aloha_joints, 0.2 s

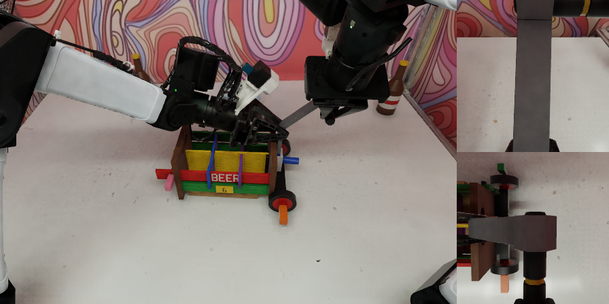R joints 33 78 82 -75 14 35, 260 -184 220, 39 -3 -92, -8 -100 0, 13. L joints -39 117 73 17 53 22, 317 -121 141, -8 -96 -27, -100 8 1, 20. Camera -127 -34 495, 74 2 -68, 0 -100 -3
[-0.678, 2.036, 1.275, 0.292, 0.918, 0.377, 0.21, 0.576, 1.369, 1.438, -1.308, 0.240, 0.614, 0.14]

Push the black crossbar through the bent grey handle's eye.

[-0.678, 2.036, 1.275, 0.292, 0.918, 0.377, 0.00, 0.571, 1.374, 1.439, -1.288, 0.249, 0.611, 0.00]
